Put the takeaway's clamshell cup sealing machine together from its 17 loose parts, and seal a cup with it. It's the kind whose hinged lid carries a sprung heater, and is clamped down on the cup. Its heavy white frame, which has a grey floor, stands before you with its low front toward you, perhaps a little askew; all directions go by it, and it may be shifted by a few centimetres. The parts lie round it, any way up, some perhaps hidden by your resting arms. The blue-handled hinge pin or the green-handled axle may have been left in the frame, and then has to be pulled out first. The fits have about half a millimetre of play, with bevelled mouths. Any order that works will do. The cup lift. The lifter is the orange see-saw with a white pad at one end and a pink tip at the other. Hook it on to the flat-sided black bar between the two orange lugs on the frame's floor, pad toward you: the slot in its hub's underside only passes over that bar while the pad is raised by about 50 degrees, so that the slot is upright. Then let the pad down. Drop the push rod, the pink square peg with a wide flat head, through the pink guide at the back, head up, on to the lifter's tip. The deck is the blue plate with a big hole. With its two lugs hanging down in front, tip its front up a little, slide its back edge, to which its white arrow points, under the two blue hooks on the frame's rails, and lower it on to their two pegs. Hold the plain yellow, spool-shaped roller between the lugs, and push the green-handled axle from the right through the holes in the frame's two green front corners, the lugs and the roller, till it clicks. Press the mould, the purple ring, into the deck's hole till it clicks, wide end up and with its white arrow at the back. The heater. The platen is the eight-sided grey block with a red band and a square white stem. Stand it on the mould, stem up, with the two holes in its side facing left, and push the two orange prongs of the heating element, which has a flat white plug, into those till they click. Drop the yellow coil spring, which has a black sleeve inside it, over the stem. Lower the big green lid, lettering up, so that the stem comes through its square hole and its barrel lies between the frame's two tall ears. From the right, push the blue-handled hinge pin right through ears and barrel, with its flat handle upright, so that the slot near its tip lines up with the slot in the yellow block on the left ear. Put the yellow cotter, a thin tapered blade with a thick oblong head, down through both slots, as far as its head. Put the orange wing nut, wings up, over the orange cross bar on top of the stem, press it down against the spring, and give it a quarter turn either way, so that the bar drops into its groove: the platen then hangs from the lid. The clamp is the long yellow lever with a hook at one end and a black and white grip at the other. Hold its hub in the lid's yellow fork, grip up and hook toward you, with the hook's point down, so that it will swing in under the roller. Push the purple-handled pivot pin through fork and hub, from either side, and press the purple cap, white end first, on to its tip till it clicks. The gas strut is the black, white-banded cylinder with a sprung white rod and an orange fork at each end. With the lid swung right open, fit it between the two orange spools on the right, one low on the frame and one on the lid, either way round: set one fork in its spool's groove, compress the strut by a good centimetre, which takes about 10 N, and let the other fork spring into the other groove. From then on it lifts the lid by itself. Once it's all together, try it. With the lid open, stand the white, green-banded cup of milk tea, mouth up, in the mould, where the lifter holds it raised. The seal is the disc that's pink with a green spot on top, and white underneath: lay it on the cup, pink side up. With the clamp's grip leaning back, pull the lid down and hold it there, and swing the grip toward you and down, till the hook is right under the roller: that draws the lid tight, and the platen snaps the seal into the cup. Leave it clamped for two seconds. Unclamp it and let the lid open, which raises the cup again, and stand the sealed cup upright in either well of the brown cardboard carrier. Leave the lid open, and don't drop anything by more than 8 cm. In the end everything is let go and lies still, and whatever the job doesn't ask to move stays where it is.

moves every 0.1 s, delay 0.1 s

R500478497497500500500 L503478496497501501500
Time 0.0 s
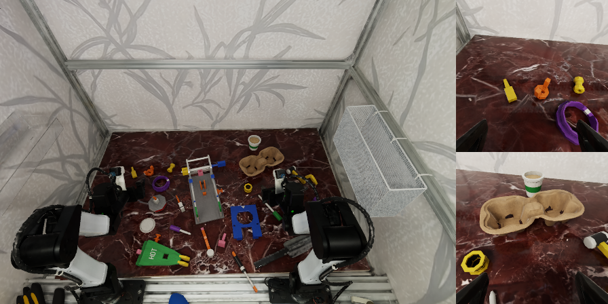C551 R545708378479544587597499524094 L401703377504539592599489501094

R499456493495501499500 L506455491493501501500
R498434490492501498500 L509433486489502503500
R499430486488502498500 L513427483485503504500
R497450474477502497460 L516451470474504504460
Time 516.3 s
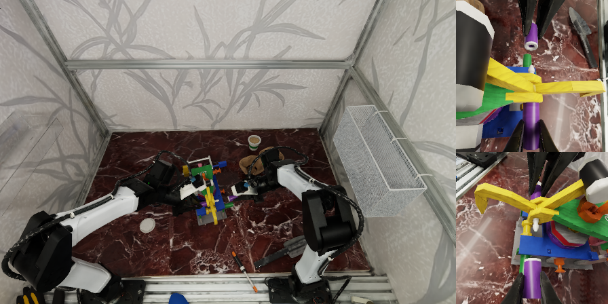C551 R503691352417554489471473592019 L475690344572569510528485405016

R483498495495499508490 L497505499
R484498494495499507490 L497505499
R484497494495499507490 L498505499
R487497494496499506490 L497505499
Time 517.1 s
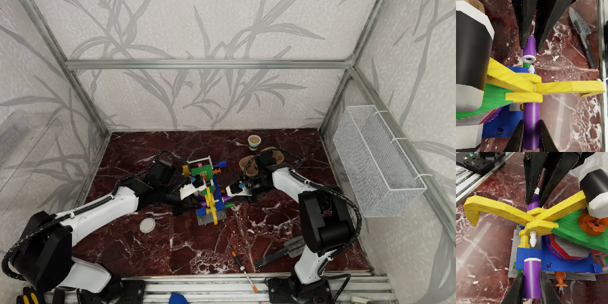C551 R498692351415552489472474592019 L475690344572569510528485405016

R494495495497498506490 L498505499
R495496495497498505490 L497505499
R496498497497499504490 L497505499
R498500498498499502490 L498505499
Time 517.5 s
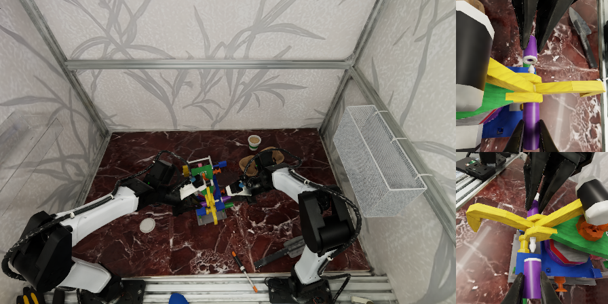C551 R497691351413548487472474592019 L475690344572569510528485405016

R499501499 L498505499
R500502500 L497505499
R500503500 L497505499
R500502500 L497505499
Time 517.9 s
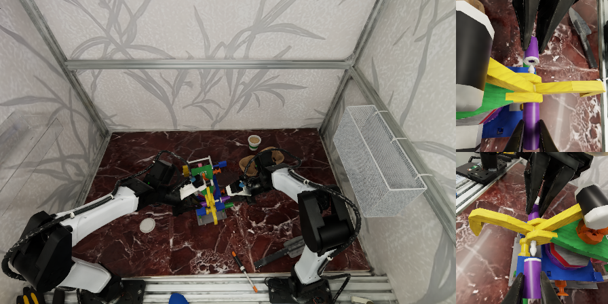C551 R496690350412546486472474593019 L475690344572569510528485405016

L497505499
L497505499
L497505499
R500499500 L498505499
R500497500499499498490 L498505499
R500497500 L497505499
R500497501 L497505499
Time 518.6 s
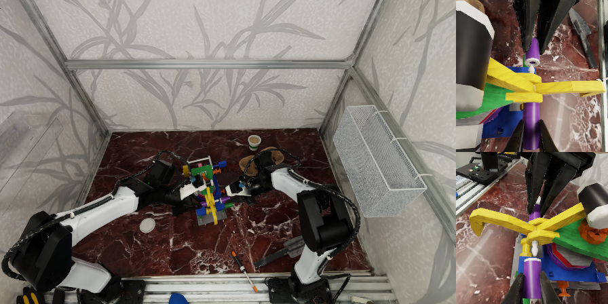C551 R496691350413546485471476593019 L475690344572569510528485405016

R500498501 L497505499
R500499502 L498505499
R500499502 L497505499
R501499503 L497505499
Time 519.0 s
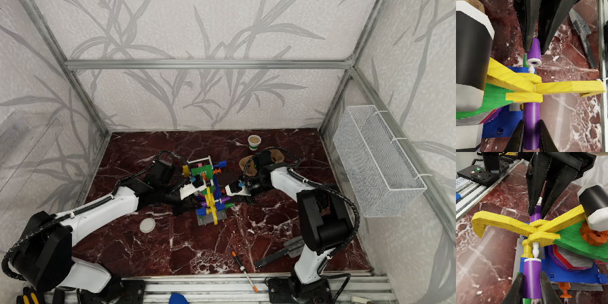C551 R496690349413547484471477593019 L475690344572569510528485405016

R501499503 L497505499
R501499503 L498505499
L497505499
R501502501 L497505499
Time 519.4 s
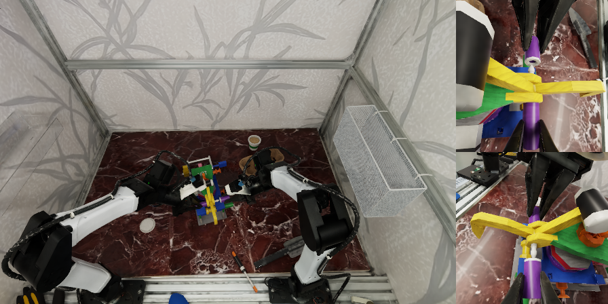C551 R496689350413547484471476593019 L475690344572569510528485405016

R501502501 L497505499
L497505499
L497505499
L497505499
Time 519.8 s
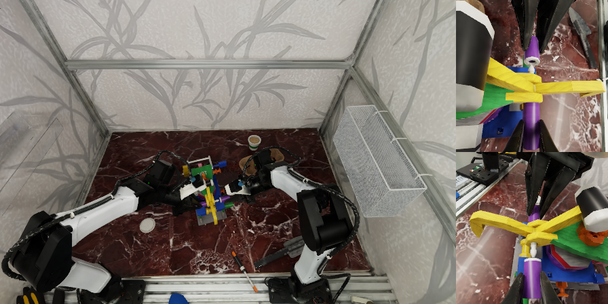C551 R496690350413547484470476593019 L475690344572569510528485405016

L497505499
L497505499
R500500500 L497505499
R500501501501501500490 L497505499
L497505499
L497505499
L497505499
L497505499
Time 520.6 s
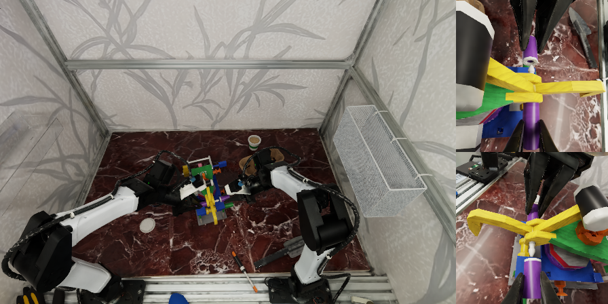C551 R496690351413548485471475592019 L475690344572569510528485405016

R501501498 L497505499
L497506499
L497505499
R500498500 L497505499
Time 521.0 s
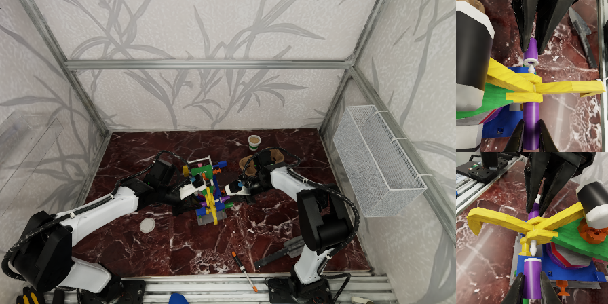C551 R496691350413548485471476593019 L475690344572569510528485405016

R500498500 L497505499
R500497500 L497505499
R500498500 L497505499
R500498500 L497505499
L498505499
L497505499
L497505499
